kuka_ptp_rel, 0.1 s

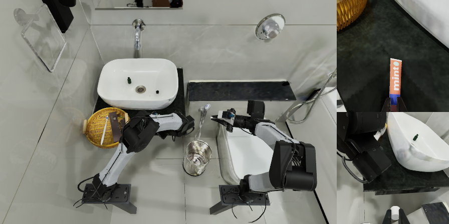R joints -5 82 41 -10 -64 -72, 313 -185 160, 36 87 -34, 90 -22 38, 10. L joints -50 136 94 -63 -50 -113, 348 99 15, 48 62 -62, 81 -58 4, 8. Camera -151 20 905, 56 1 -83, 1 -100 -1

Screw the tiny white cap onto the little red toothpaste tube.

R: GRIP(2.1)
L: PTP_REL {A1 -0.26, A2 -0.04, A3 -0.40, A4 -0.28, A5 0.06, A6 -0.03}
L: GRIP(0.0)
